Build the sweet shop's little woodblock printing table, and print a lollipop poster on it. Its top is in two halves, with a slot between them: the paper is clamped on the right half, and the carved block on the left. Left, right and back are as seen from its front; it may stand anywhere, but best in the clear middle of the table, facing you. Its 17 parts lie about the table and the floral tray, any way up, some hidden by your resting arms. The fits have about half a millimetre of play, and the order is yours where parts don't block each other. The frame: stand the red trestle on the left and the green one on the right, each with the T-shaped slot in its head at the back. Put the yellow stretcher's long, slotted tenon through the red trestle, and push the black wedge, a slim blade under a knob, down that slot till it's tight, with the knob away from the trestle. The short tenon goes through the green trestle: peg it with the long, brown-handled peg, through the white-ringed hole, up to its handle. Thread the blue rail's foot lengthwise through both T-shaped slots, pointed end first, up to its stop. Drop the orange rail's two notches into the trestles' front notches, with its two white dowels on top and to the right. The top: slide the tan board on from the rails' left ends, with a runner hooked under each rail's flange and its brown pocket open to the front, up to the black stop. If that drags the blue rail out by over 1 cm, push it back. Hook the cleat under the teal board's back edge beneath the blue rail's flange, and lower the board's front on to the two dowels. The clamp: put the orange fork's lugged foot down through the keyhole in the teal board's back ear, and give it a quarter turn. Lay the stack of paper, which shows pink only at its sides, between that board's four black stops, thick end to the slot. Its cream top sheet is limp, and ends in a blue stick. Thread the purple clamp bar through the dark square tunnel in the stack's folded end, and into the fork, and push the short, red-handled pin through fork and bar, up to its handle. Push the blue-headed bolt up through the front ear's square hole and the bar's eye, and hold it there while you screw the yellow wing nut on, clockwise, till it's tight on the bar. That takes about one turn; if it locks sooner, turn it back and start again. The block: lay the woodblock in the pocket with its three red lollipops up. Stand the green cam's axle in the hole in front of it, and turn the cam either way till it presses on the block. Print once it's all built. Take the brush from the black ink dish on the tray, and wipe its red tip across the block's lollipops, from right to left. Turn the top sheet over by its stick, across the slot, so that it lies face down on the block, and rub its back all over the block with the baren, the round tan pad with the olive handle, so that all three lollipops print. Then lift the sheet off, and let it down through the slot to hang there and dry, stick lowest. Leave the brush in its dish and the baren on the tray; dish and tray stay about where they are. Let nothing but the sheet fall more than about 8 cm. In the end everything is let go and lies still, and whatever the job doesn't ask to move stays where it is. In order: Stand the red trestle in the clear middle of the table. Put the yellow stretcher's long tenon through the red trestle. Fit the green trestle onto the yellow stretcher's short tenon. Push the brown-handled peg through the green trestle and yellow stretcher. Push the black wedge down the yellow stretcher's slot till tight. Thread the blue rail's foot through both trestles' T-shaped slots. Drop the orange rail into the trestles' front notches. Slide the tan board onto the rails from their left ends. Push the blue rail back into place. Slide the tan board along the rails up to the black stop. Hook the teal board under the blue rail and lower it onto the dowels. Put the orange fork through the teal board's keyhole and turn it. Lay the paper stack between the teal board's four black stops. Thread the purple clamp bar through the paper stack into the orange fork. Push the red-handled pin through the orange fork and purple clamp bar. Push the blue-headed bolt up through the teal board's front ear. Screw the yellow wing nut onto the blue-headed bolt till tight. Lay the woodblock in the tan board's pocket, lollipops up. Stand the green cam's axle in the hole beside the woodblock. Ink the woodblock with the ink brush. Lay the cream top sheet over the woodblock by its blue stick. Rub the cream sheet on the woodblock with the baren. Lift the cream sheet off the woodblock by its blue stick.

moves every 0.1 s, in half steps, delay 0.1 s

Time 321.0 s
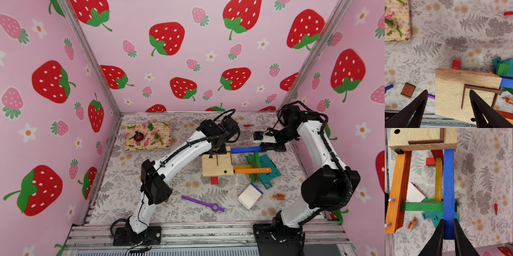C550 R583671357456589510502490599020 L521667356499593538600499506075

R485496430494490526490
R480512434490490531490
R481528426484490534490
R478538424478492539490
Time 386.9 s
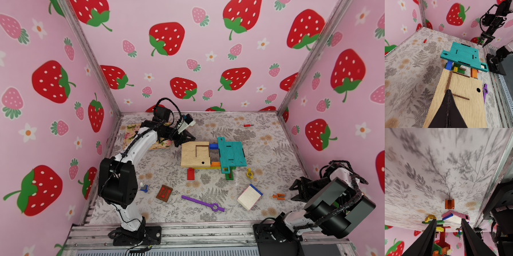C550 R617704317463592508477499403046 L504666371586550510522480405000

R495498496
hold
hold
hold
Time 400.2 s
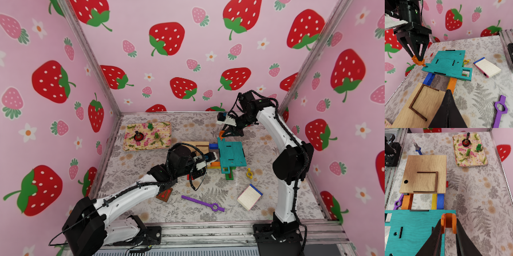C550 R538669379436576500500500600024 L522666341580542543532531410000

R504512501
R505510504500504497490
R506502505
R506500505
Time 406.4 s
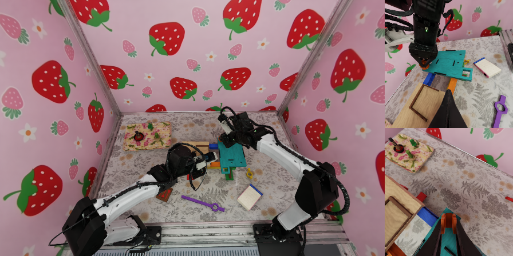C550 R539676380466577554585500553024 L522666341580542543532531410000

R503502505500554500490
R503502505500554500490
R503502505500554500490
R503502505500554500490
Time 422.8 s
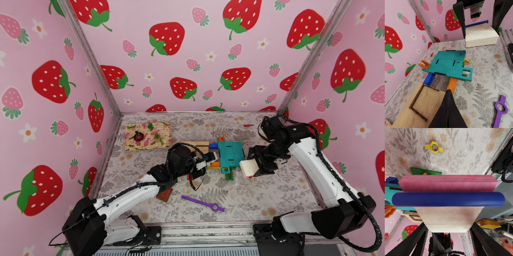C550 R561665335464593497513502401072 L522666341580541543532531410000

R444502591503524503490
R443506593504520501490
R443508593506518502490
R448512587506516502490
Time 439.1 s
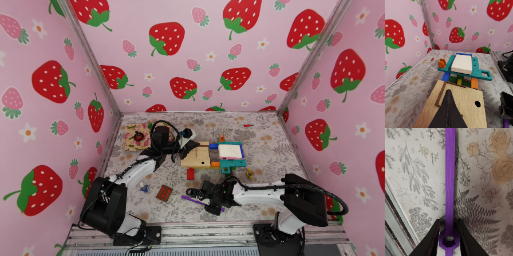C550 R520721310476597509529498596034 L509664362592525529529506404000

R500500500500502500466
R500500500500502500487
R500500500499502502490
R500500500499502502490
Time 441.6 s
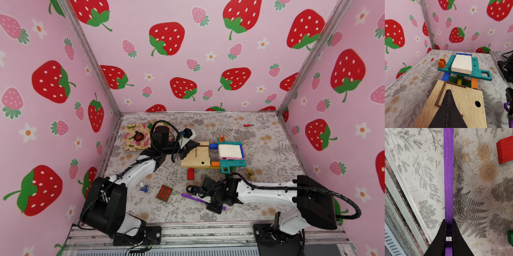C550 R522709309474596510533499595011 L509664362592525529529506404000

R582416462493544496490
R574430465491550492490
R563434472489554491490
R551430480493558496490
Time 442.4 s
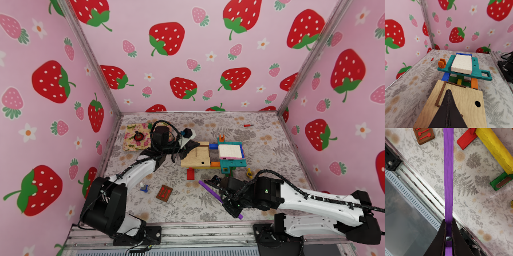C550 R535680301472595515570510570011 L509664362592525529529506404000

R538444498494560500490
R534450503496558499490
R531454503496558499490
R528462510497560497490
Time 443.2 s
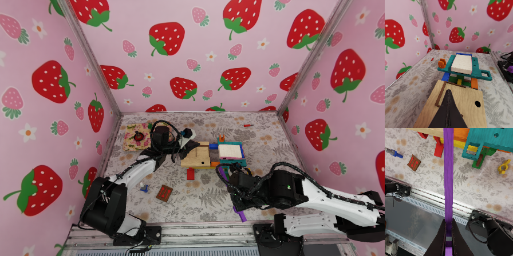C550 R540665301479595522596516524011 L509664362592525529529506404000

R500544544503548474490
R501544540504538477490
R503538537505526481490
R506532534507518485490
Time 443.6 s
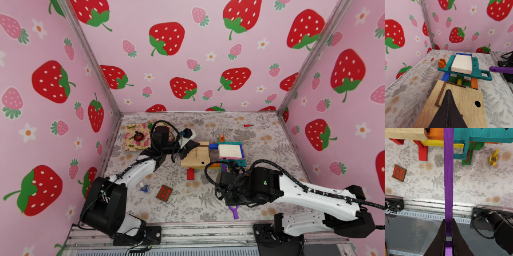C550 R538671305493597522600506507011 L509664362592525529529506404000

R506532534506514487490
R505534531506510487490
R507532526506508487490
R506530524506506490490
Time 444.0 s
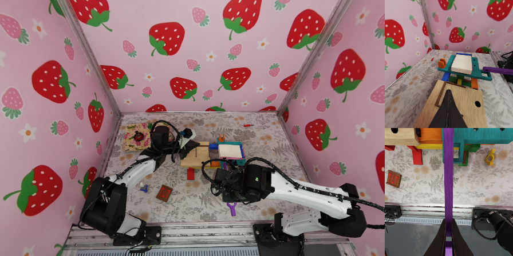C550 R538673308497597523600503502011 L509664362592525529529506404000

R505530525506504490490
R507530526505502491490
R507530526505502491490
R506528524505500491490
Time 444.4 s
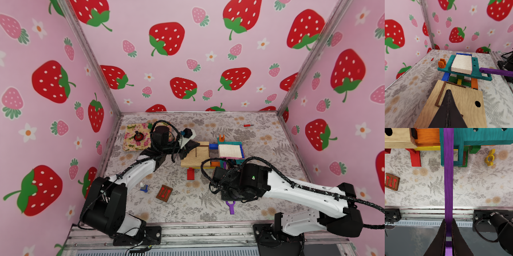C550 R538675310497597523600503500011 L509664362592525529529506404000

R506524518505500491490
R507522514505500491490
R508520512503500490490
R509520511503500490490
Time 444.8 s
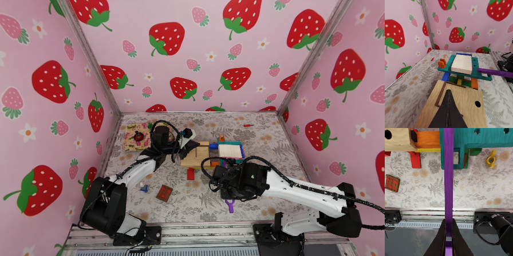C550 R538676311497597523600504500011 L509664362592525529529506404000

R509520511503500490490
R508516509505500491490
R506508508505500494490
R503502505
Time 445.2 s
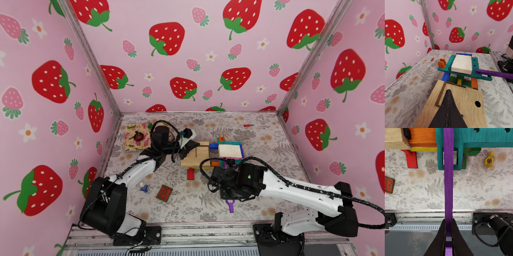C550 R539678312500597524600499500011 L509664362592525529529506404000

hold
hold
hold
hold
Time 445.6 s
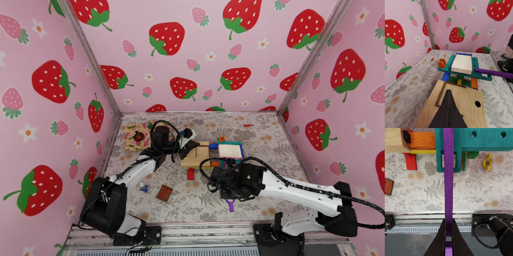C550 R539678312501597526600499500011 L509664362592525529529506404000

hold
R499500504
R498500512
R499500517
R498498521
R496498520
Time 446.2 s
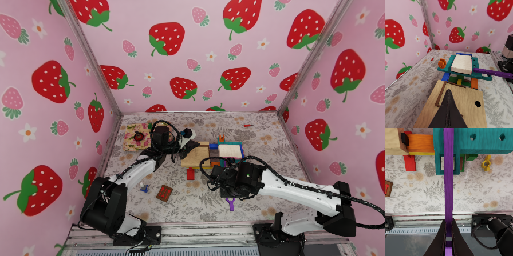C550 R539679314502597526600498500011 L509664362592525529529506404000

R493496520
R492494525
R491492532
R489492538
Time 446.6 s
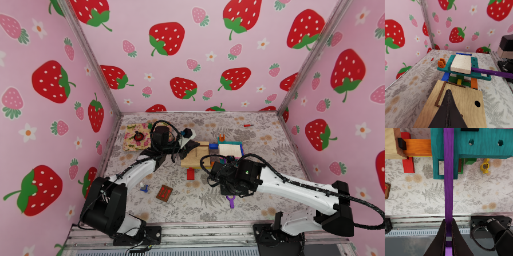C550 R540679317503597525600497500011 L509664362592525529529506404000

R488494539
R488494537503500505490
R486494530505500507490
R483492530505500507490
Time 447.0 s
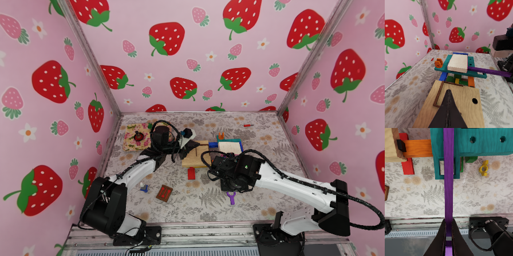C550 R541679319504597523600496501011 L509664362592525529529506404000

R482492534506500508490
R481492539505502509490
R479492540505502509490
R478494536505502509490
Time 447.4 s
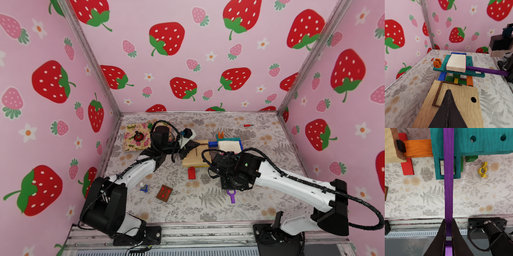C550 R542679321504597523600495501011 L509664362592525529529506404000

R477494530508502509490
R477492525508500509490
R477492525508502509490
R477492525508502509490
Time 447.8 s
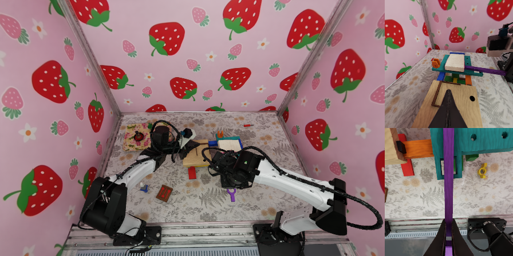C550 R542679322505597522600495501011 L509664362592525529529506404000

R477492525508502509490
R478492523508500509490
R479492519508500509490
R481492516508498509490
R483492511506498508490
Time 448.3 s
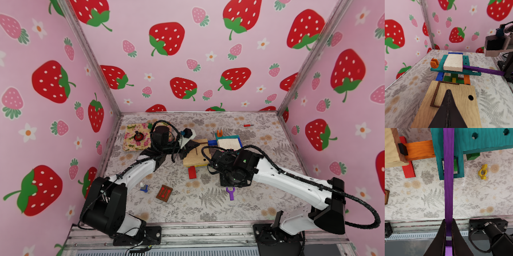C550 R541679324504597523600496499011 L509664362592525529529506404000

R485492508505498507490
R492494504
R496496499
R495496496
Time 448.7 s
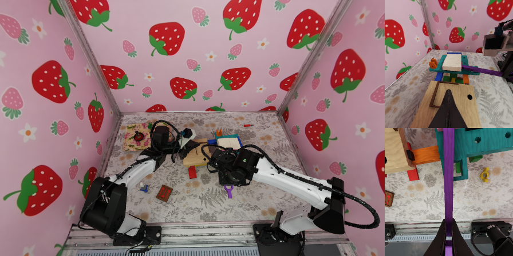C550 R539679325502597525600498499011 L509664362592525529529506404000

R495496496
R497496497
R498496499
R498496499
R497496497
R497496497
R497496497
R497498497
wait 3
R501500490
R501502483
R508502481497494500490
R515504479496490499490
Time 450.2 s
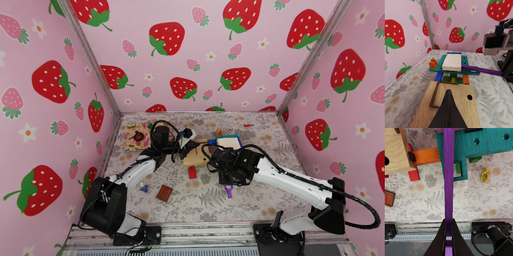C550 R539678326501596526600500499011 L509664362592525529529506404000

R525508479494484498490
R544518472488484490490
R558530468483492480490
R564534465480494478490
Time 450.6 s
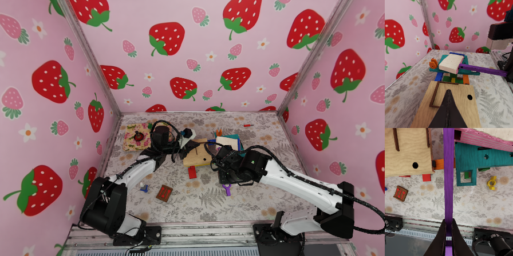C550 R536674326489594531599508512011 L509664362592525529529506404000

R567538467478496476490
R571538466478496476490
R563536469480500478490
R554534473480502478490
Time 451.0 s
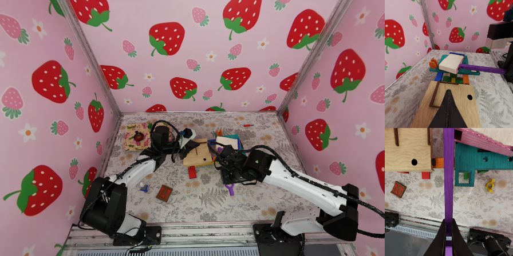C550 R539674327488595530598507518011 L509664362592525529529506404000

R550536474480506478490
R549536479480508478490
R548536477480510480490
R545536475480510480490
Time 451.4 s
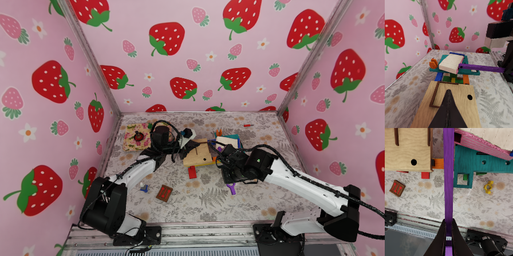C550 R539674328488595530598506519011 L509664362592525529529506404000

R543536471480510480490
R544538469480510480490
R544538469478510479490
R544538469478510479490
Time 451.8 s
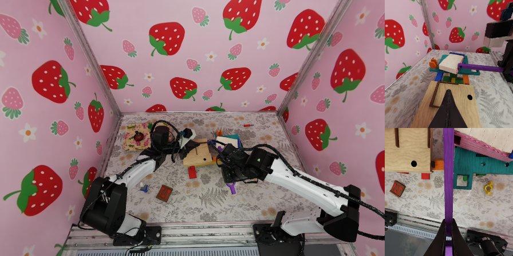C550 R539674328488595530598507520011 L509664362592525529529506404000

R544536469481510479490
R540530471483508480490
R533520476487506484490
R533520476487506484490
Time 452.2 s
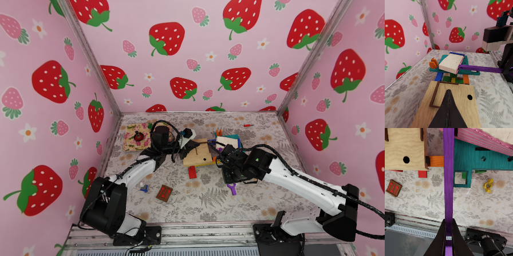C550 R540676327490596528598505518011 L509664362592525529529506404000

R532520477487504484490
R516504490494502492490
R499492502
R497490503
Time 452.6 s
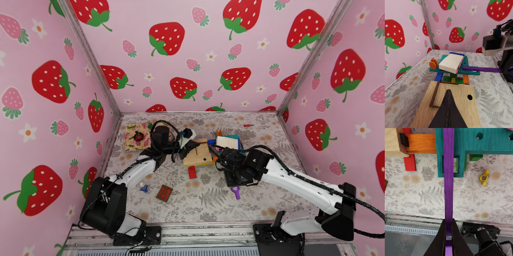C550 R545679324498598521599498515011 L509664362592525529529506404000

R497490503
R497492503
R495492503
R493492505
R492494506
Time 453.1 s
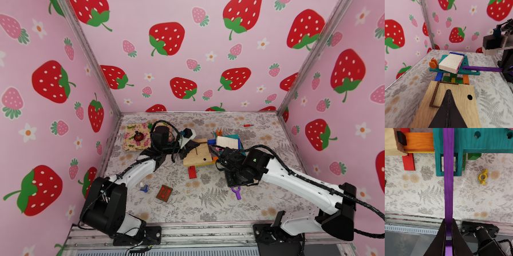C550 R545679324499598521599498515011 L509664362592525529529506404000

R493496505
R495498503
R496498502
R497498503
R497498503
R497498503
R497498503
hold
R500498484
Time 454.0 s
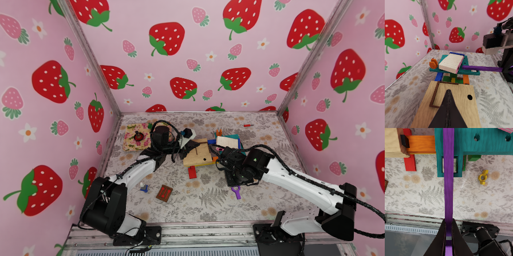C550 R545678324498598521599498515011 L509664362592525529529506404000

R504498467
R509498455
R515500445497500497490
R520506449495502493490 L520490520501500508540
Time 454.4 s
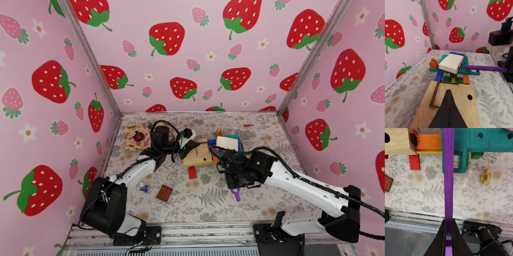C550 R544676320494597523599502516011 L509664362592525529529506404000

R523510454495504491490 L539482541501502517540
R525514455495506491490 L555474556501504524540
R526512467496506492490 L556478552500506531540
R524512478498504490490 L553490542496506539540
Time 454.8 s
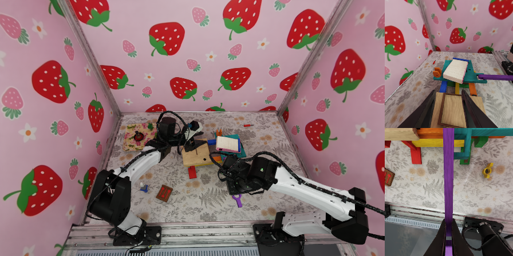C550 R544676315494597522599502516011 L518656371591530528526512404067

R522512487498504490490 L545502527493506539521
R519512490498502490490 L542514515492510543505
R517512489499502492490 L541522504492514550500
R516512490499502492490 L540536492492518553500
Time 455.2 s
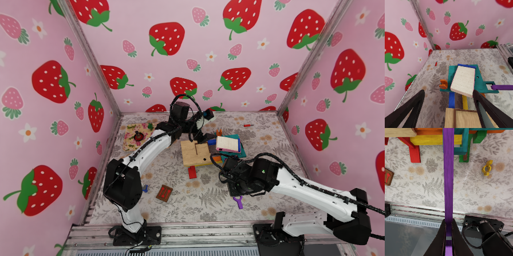C550 R545676314495598521599502515011 L528650377587543525518519404087

R515510492499502492490 L535552477489520556500
R513504498 L522582461486522557500
R507502501 L512592461485520555500
L500588463485516545500
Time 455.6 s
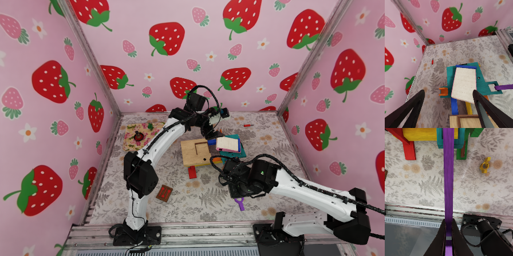C550 R547678313498598521599499514011 L537654376578561516503523403087

L492576469488514537500
L489562473488512529500
L492548478491510524500
L495542481492510519500
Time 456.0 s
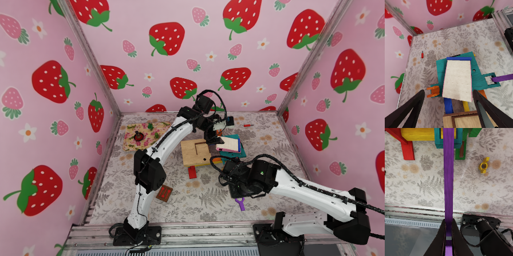C550 R547678313499598521599498514011 L538662373569571510494519402087

L497540479493508518500
L497538482493508515500
L499536483493508515500
L499534486493508515500
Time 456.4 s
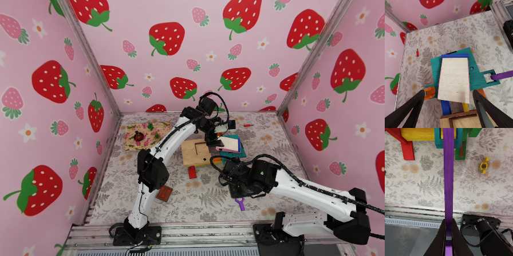C550 R547678313499598521599498514011 L539665371566575507489518402087

L499532486493506512500
L494528485493504512500
L493522486492502509500
L493520489494502508500
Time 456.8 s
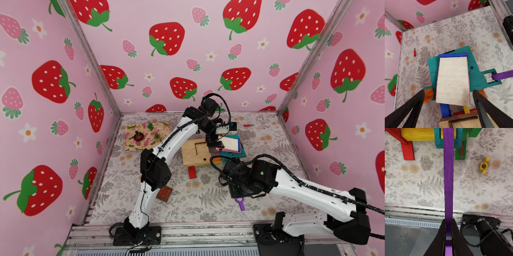C550 R547678313499598521599498514011 L539667371564577505487518402087

L495518491492502506500
L495518491492502506500
L496516492493502505500
L496510492
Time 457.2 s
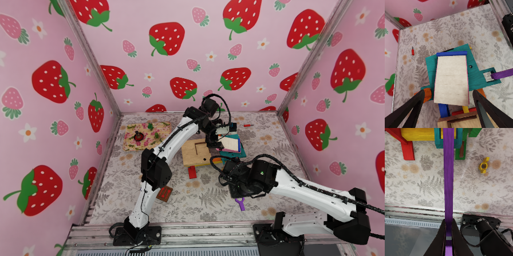C550 R547678313499598521599498514011 L539669370562578503486515402087

L498504496
hold
hold
hold
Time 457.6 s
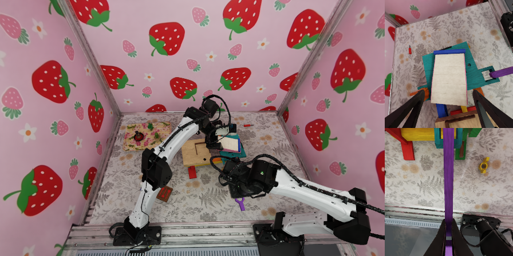C550 R547678313499598521599498514011 L538669370561579502486514402087

hold
L508506499
L514514499
L518520500
L520524501
L516524503
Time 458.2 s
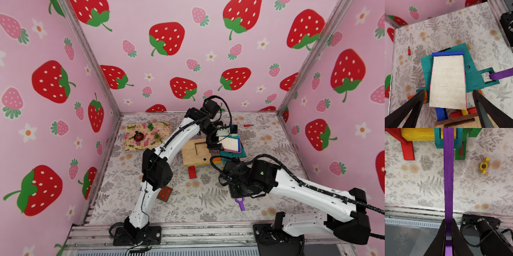C550 R547678313499598521599498514011 L540671369561579502484514402087

L513522506
L513520506
L510516506
L510518506
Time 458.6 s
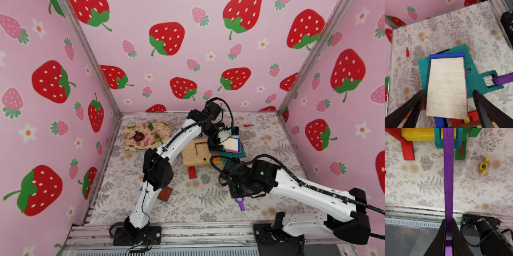C550 R547678313499598521599498514011 L542672369562579501484514402087

L510520506
L509516508
L506516508
L502512507
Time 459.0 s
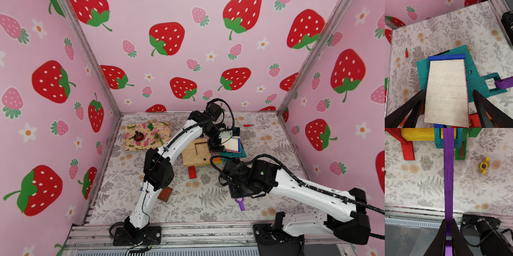C550 R547678313499598521599498514011 L543674369562579501484514402087

L502510507
L500508506
L500508506
L500508506
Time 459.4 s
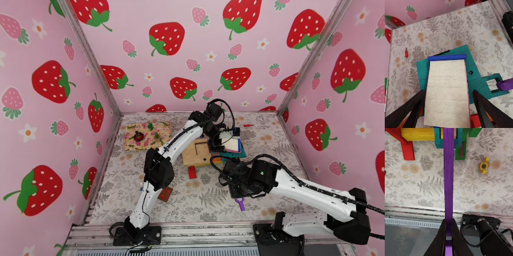C550 R547678313499598521599498514011 L543675369562579501484514402087

L500504506
hold
hold
hold
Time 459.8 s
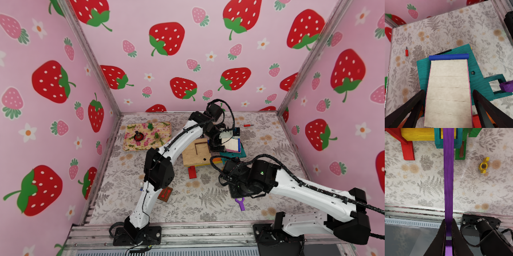C550 R547678313499598521599498514011 L543675370562579503486514402087

hold
hold
L498502499500500503479
L498502499500500503479
L498500499500500503489
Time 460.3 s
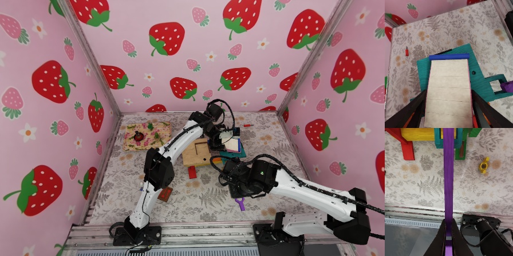C550 R547678313499598521599498514011 L543675370562579503486514402073

L500500497499500502493
L498500499499500502493
L498500499499500502493
hold
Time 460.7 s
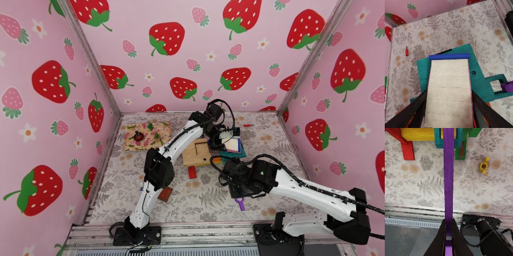C550 R547678313499598521599498514011 L543675370561579503486514402073

hold
hold
hold
L498494499
L498490499
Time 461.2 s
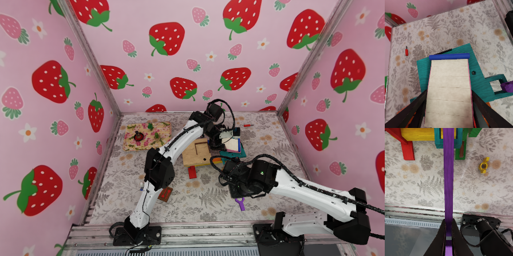C550 R547678313499598521599498514011 L543675370561579502486514402073

L501492498500494500490
L503492497501490498490
L503492497501484498504
L503492497501482498500
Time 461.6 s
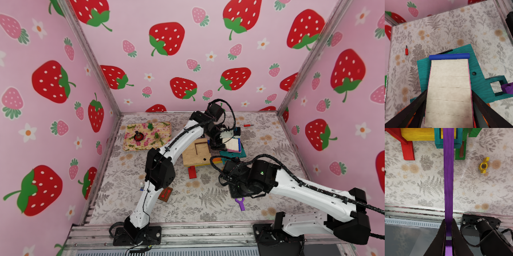C550 R547678313499598521599498514011 L544675370561579504488514402073

L503492497501480498490
L503492497500478497490
L503492497500478497504
L501492496500478497500
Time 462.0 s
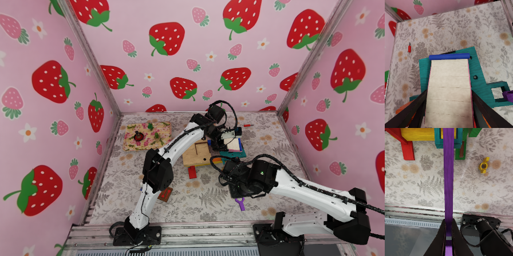C550 R547678313499598521599498514011 L545675370560579510497514401073

L501492496500478497490
L501492496501478498490
L501492496500478497504
L501492496500478497500
